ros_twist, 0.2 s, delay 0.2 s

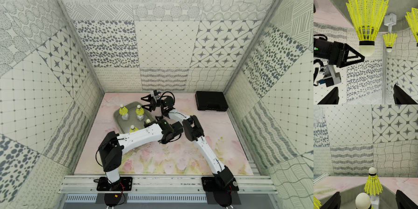R 469 160 188, -14 96 23, 99 16 -5, 74. L 301 98 218, 80 45 -39, -50 87 -2, 73. Camera -108 56 863, 64 1 -77, 0 -100 -1

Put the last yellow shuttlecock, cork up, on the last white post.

right_twist: {linear: {x: 0.002, y: -0.001, z: 0.001}, angular: {x: 0.01, y: -0.01, z: 0.01}}
right_gripper: {position: 0.074}
left_twist: {linear: {x: -0.002, y: -0.002, z: 0.003}, angular: {x: -0.02, y: -0.01, z: -0.01}}
left_gripper: {position: 0.074}
